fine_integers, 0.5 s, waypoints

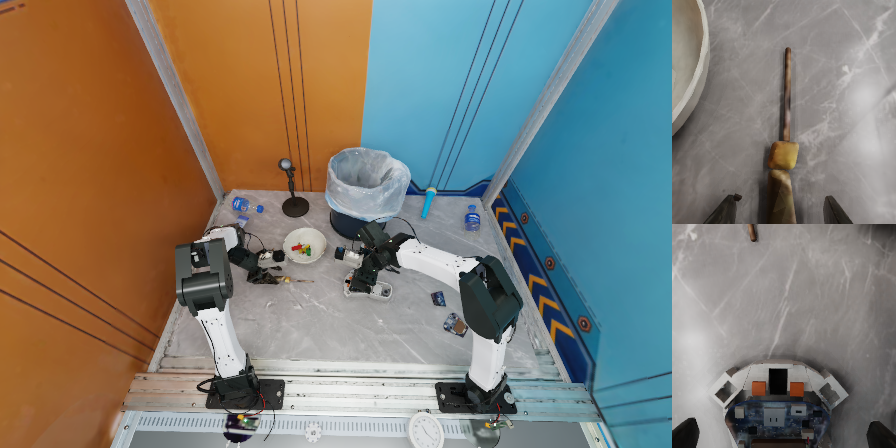R 327 7 64, 12 42 -90, 97 -25 2, 93. L 341 271 32, -1 -66 -75, -100 0 1, 50. Camera -119 75 865, 64 0 -77, 1 -100 1
32709,684,6438,-22330,-17409,-5244,9262,34149,27054,3195,17968,-17950,6676,4973

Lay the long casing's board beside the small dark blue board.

32296,448,3922,-22548,-17345,-4657,9268,33747,24571,6856,18218,-20097,5046,8041
